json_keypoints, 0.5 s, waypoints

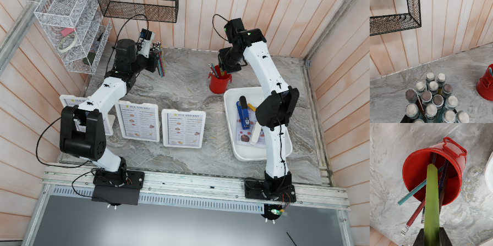R 469 -83 184, 29 22 -93, -85 -38 -36, 16. L 459 196 259, 85 -41 -33, -43 -90 1, 31. Camera -188 38 921, 46 2 -89, 8 -100 2
{"right": {"points": [434.7, -109.7, 296.0, 484.8, -76.1, 190.7, 454.2, -89.8, 177.9]}, "left": {"points": [356.7, 245.3, 298.7, 448.1, 173.3, 259.8, 469.9, 219.3, 259.2]}}

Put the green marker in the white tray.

{"right": {"points": [393.0, -112.4, 348.9, 452.5, -76.3, 250.0, 428.0, -87.3, 235.9]}, "left": {"points": [356.9, 243.7, 298.2, 455.2, 186.4, 258.8, 463.7, 204.6, 258.7]}}
